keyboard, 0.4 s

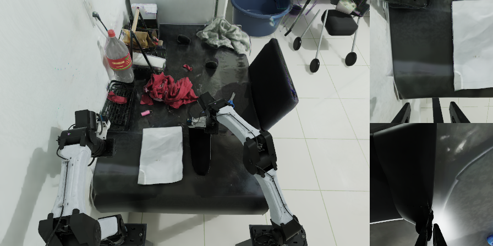R 109 930 558, -2 98 21, 8 -21 97, 9. L -306 768 365, 2 95 30, 100 -1 -2, 49. Camera 976, -1 84 54, 100 1 0

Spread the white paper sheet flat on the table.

R> d1 f2 x9
